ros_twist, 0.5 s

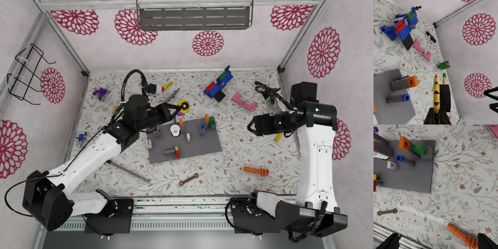R 259 -289 272, 34 33 -88, 26 -93 -25, 73. L 336 7 267, 53 -77 -36, -24 -54 81, 6. Camera -42 -35 905, 44 1 -90, -1 -100 -2

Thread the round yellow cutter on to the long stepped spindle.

right_twist: {linear: {x: 0.000, y: -0.001, z: -0.001}, angular: {x: 0.00, y: -0.01, z: 0.00}}
right_gripper: {position: 0.074}
left_twist: {linear: {x: -0.007, y: 0.009, z: -0.011}, angular: {x: -0.02, y: -0.03, z: -0.01}}
left_gripper: {position: 0.000}
